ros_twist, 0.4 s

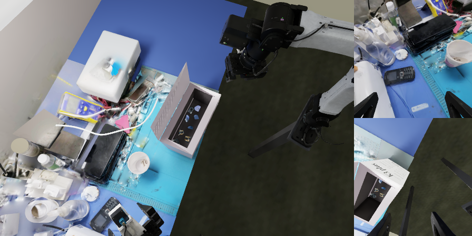R 304 -202 195, 9 9 -99, -74 -66 -13, 56. L 342 310 160, 76 -8 -64, -23 -96 -16, 94. Camera 265 181 867, 17 -25 -95, -83 -56 0

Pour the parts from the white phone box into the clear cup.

right_twist: {linear: {x: 0.019, y: 0.093, z: -0.065}, angular: {x: 0.21, y: 0.27, z: -0.51}}
right_gripper: {position: 0.055}
left_twist: {linear: {x: -0.003, y: 0.038, z: 0.005}, angular: {x: 0.01, y: -0.02, z: -0.09}}
left_gripper: {position: 0.094}
